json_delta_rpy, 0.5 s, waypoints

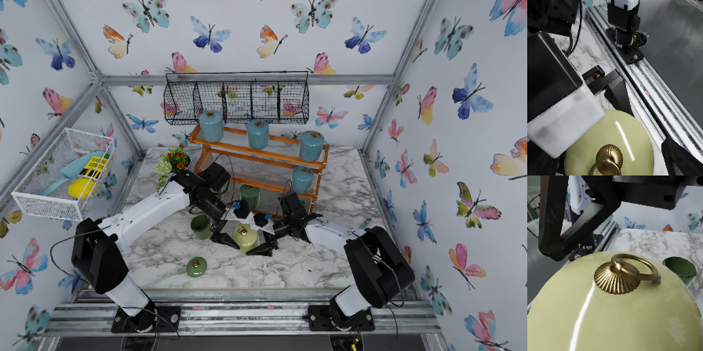R 196 -11 152, -24 93 -26, 97 24 -2, 78. L 194 -4 212, -36 -70 -62, -89 45 2, 88. Camera -122 -59 872, 63 -1 -78, -1 -100 0

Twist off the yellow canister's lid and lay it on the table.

{"right": {"position": {"x": -0.4, "y": -0.1, "z": 0.6}, "rotation": {"roll": 0.2, "pitch": 0.2, "yaw": 0.0}, "grip": 0.42}, "left": {"position": {"x": 1.7, "y": 0.0, "z": -0.8}, "rotation": {"roll": 0.3, "pitch": -0.5, "yaw": 0.1}, "grip": 0.55}}
